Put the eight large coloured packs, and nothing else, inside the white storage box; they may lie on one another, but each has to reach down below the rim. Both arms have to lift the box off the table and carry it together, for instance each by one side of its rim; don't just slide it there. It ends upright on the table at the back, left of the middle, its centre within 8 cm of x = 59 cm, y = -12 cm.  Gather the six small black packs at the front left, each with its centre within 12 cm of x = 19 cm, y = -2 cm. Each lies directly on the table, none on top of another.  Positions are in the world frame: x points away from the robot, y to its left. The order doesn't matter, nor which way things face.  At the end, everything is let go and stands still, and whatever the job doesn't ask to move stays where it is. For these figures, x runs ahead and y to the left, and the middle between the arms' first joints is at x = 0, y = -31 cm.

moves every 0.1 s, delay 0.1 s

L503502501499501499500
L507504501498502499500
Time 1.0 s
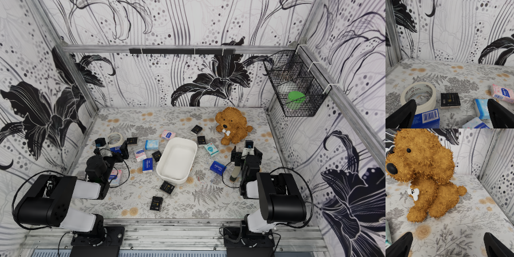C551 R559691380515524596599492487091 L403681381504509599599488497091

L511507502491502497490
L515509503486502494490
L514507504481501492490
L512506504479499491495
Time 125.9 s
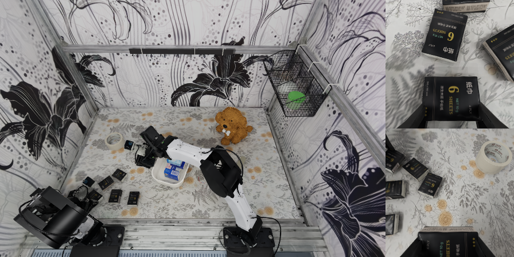C551 R430692362433573513511493599056 L379716324524585546586503449056

R483523485497495499490 L505502498499500497526
R481519486497495500490 L505502498499500497518
R485516490497496500490 L505501498499501497500
R488518489497496500490 L504501498
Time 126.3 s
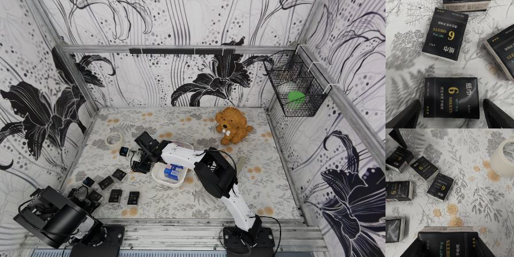C551 R425696357434574509507494600056 L379716324525585546586503449080

R491520492497497499490 L504500499
R492522493497498499490 L502499499
R492522494497498499490 L501498500
R493520493497498499490 L500498500
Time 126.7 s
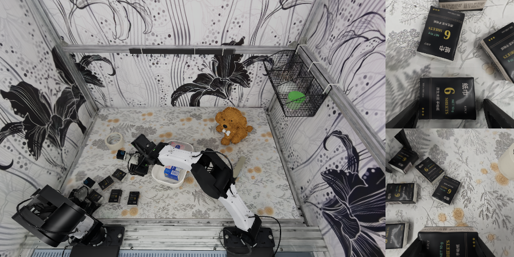C551 R423698354434575507505495600056 L380717323527585545586500449080

R492518495498498500490 L500498501
R492517495498498500490 L499498501
R492517496 L498498502
R494516497 L498498502
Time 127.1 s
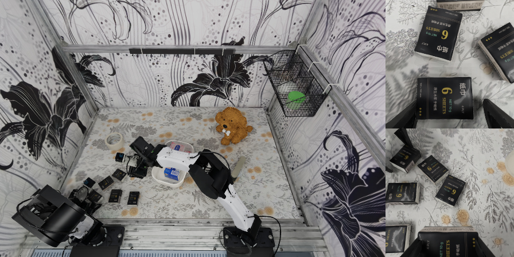C551 R422700353435575505503496600056 L380717323528585545586499449080

R495515498 L498498502
R496513500 L498498502
R497513500 L498498502
R497513500 L498498502
R497513500 L499498502
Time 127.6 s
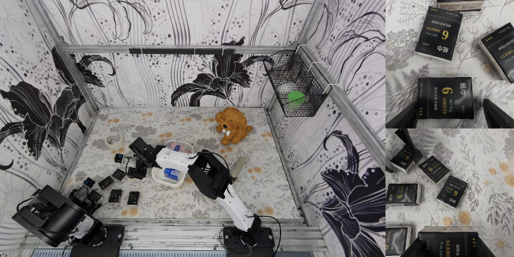C551 R421701352434575505503496600056 L380717323527585545586500449080

R498512499
R499507499
hold
hold
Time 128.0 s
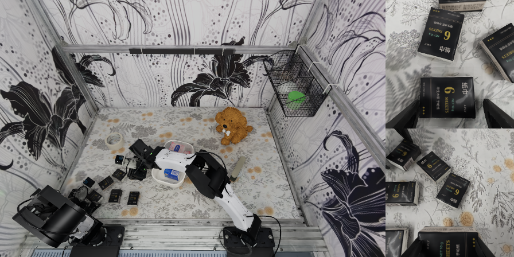C551 R420704352435576504502497600056 L380716323527585545586501449080

hold
hold
hold
R500516499499499498490 L500496500
R499530497 L500492500
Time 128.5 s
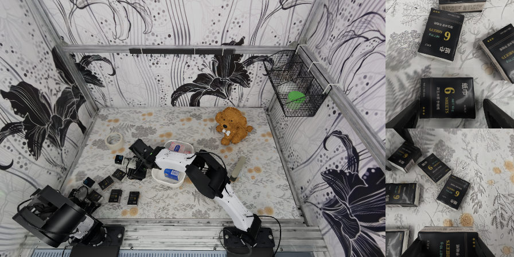C551 R420704352434575503502497600056 L380716324527585545586500449080

R499530497 L500493500
R501533497 L501486499
R501532497499499498490 L503480498
R501527497 L503468498
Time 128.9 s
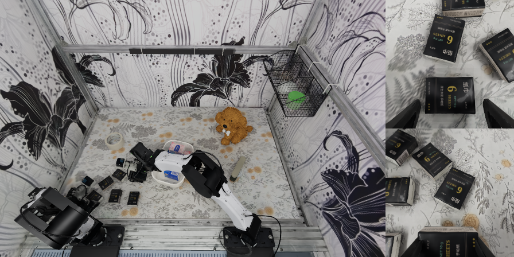C551 R419711352435576502502498600056 L379713324526585546586502449080

R501524497 L504461498
R503518496 L507468497498500497500
R502512497 L510468496494497495500
R503510497 L512467496489493493500
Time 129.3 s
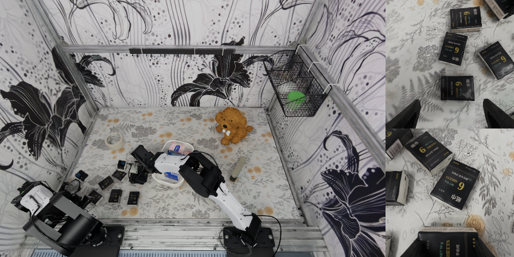C551 R419716352435576502502498600056 L377701325523585548586505449080

R503510496 L509474497490494494500
R504510496500499498515 L507481497486489496500
R505510496499499497515 L507488496481484496500
R505509495499499497512 L506487500480480499500
